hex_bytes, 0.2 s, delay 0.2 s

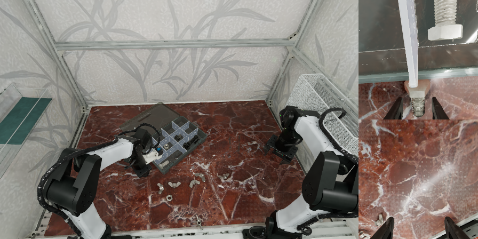R 391 692 405, -1 100 -1, 75 0 -66, 59. L -162 795 394, 10 99 7, 63 -1 -78, 32. Camera 816, 0 74 67, 100 0 0

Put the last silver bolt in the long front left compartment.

8008008008008008005AD7FC7FB7FB800800800A9C
